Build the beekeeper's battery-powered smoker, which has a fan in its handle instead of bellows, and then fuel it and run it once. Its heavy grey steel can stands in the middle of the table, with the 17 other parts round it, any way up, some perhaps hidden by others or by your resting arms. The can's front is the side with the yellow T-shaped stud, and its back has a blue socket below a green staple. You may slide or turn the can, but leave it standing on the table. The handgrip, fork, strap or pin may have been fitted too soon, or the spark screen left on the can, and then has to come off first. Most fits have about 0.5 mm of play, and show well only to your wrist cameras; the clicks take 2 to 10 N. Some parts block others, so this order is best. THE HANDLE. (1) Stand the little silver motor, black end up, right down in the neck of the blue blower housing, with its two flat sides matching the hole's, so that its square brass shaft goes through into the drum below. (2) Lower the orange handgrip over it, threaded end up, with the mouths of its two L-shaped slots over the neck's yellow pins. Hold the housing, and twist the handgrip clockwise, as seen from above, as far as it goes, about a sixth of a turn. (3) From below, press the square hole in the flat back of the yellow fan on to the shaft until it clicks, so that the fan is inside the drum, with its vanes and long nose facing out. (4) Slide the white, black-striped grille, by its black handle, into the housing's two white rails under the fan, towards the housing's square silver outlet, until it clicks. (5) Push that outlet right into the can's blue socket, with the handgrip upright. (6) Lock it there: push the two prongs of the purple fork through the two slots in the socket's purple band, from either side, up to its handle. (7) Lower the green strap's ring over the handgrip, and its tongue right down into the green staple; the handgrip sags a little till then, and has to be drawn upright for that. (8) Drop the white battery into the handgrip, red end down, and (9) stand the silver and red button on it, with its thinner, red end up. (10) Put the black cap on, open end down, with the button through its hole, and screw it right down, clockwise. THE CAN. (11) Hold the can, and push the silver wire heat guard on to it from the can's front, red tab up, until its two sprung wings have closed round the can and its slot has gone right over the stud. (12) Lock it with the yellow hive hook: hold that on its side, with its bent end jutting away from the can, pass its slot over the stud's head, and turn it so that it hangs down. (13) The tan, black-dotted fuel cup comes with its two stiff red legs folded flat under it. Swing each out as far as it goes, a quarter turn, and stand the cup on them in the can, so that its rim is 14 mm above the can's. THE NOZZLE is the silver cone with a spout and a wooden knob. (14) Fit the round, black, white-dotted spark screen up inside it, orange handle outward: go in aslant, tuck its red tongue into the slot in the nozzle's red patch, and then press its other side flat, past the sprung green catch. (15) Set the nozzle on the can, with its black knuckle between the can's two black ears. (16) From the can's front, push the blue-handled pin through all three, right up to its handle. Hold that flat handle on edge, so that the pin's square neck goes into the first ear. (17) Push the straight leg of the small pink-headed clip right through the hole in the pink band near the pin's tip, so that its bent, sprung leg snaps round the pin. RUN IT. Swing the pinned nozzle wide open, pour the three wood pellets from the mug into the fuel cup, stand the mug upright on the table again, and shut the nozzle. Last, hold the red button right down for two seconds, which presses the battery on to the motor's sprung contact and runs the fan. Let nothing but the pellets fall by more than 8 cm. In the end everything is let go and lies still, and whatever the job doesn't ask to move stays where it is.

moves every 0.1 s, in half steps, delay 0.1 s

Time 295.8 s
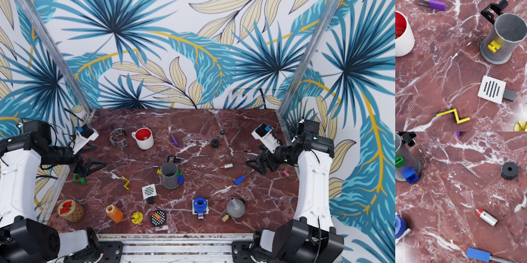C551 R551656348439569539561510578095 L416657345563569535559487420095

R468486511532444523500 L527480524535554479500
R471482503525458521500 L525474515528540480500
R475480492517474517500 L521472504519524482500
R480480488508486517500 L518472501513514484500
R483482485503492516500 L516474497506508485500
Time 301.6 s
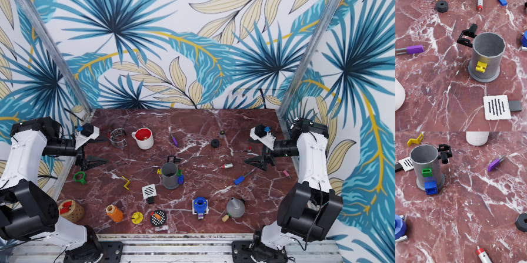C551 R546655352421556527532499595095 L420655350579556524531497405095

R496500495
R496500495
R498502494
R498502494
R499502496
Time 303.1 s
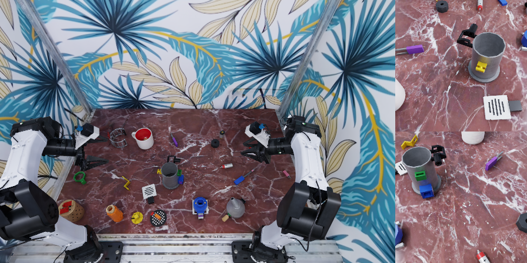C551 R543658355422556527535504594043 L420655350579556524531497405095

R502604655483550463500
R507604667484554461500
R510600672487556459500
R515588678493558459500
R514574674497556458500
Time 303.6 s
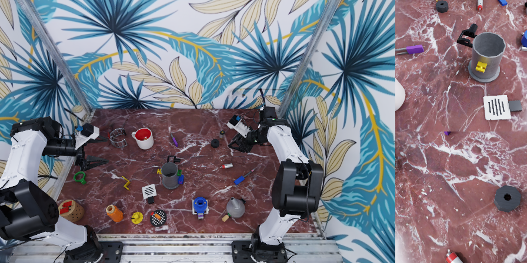C551 R538681379441576528556513582043 L420655350579556524531497405095

R512568665499554460500
R514558638501546466500
R515548614503538472500
R517532579506528479500
R517518559510520484500
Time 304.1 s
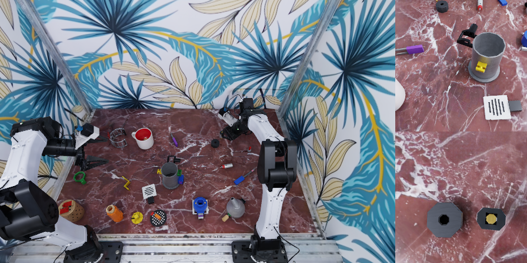C551 R536696402463587532575508566043 L420655350579556524531497405095

R512506544511512488500
R509500539512508490500
R507498538512506490500
R508496535514504491500
R506496533514504491500
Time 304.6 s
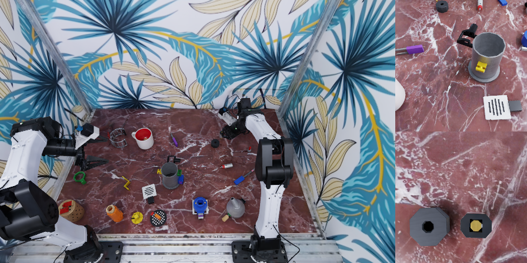C551 R537699405467589533578506562043 L420655350579556524531497405095

R506494533512504493500
R508496532512504493500
R507496531512504493500
R507496531511504491500
R507496531511504491500
R507496531511504491500
R507496531512504493500
R507496531512504493500
R506496526511502494500
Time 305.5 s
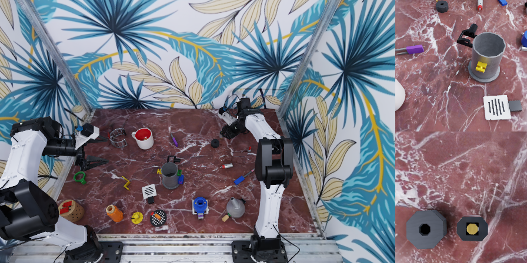C551 R537699405468588534579505562043 L420655350579556524531497405095

R506496523509502495500
R505496522508502494500
R505496522508502494500
R505496522509502495500
R505496519507502497500
R505496519507502497500
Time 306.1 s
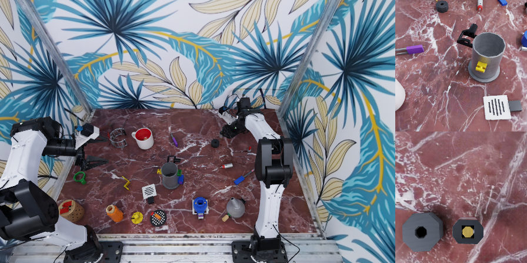C551 R537699406469588535579503561043 L420655350579556524531497405095

R505496519506502495500
R504496517506502495500
R505496519507502497500
R505498516506502495500
R505498516506502495500
R505498516506502495500
R505498516506502495500
R504498517506502495500
R503498516507502497500
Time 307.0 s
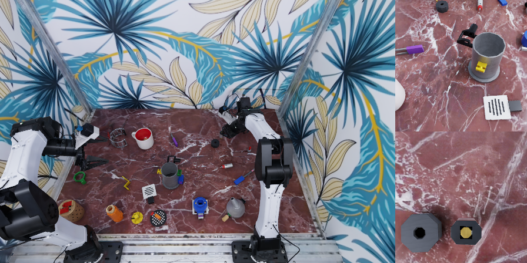C551 R537699407469588536579503561043 L420655350579556524531497405095

R501498514506502498500
R500498510
R501498507
R501498507
R499500506
R499498506
R501498507
R499500506
R501498507
R501498507
R499498506
R499500506
R501498507
R502498506
R502498506
R502498506
R502498506
R502498506
R501500504
R501500504
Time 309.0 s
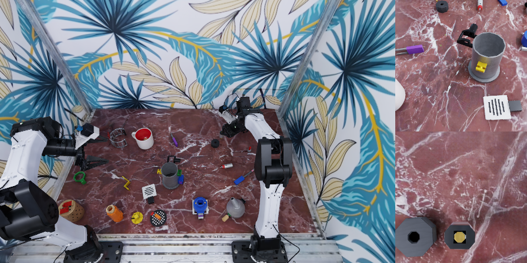C551 R538698408471588538580501561043 L420655350579556524531497405095

hold
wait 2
R495508504
R491516508
R488524510
R488528510
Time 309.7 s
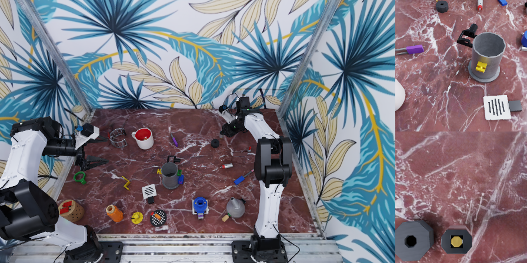C551 R538699409471587539580500560043 L420655350579556524531497405095

R492518509
R495514509
R495510509
R493512511
R492516509
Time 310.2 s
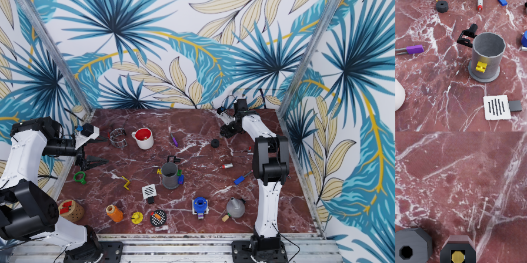C551 R536703411471588538580500560043 L420655350579556524531497405095

R490516510
R492514512
R493508511
R496502508
R498496507
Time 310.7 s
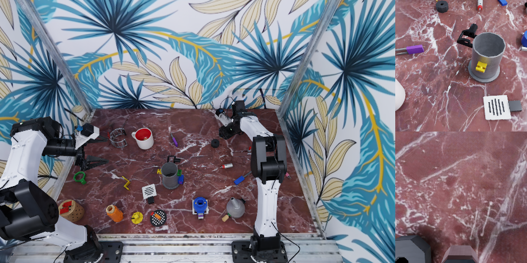C551 R535707412471588538580500560043 L420655350579556524531497405095

R498496507
R498496504
R498496504
R498498504
R498498504
R498498504
R498498504
R498498504
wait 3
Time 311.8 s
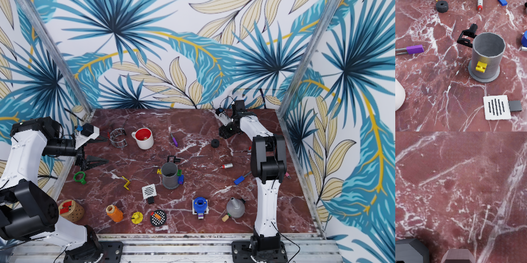C551 R535706412471588538580500560043 L420655350579556524531497405095

R498504501
R495510504
R495508504
R497506503
hold
hold
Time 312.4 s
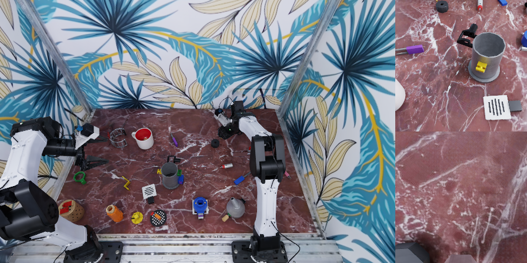C551 R534708413471588538580500561043 L420655350579556524531497405095

hold
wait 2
R503498500500498500469
R503498500500498500469
R502498499500498500483
R502500499500498500487
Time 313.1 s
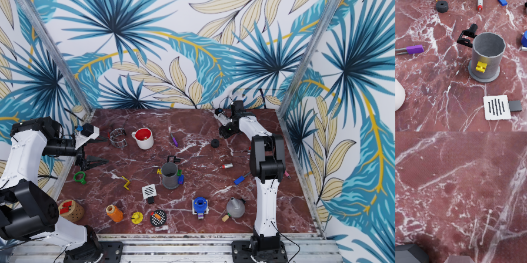C551 R534708413471588539580500560026 L420655350579556524531497405095

R502500499500500500487
R502500499500498500487
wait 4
R502492499
R502484499
R499466493500500500490
R497450490
R490440462500506500490
R481426441501512502490
